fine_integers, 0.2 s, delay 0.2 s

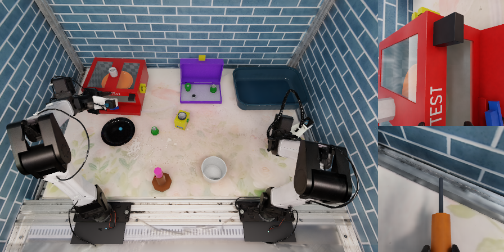R 295 -474 54, 40 -73 -55, -88 -48 0, 15. L 448 330 128, 66 -51 -55, -63 2 -78, 31. Camera -118 -8 833, 51 -1 -86, -1 -100 1
29512,-47415,5369,20720,-12307,11199,1534,44796,33009,12762,-15429,20475,-13331,3075

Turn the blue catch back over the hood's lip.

29433,-42683,6052,23633,-8569,12665,0,44265,35883,9123,-20554,21430,-10383,3026
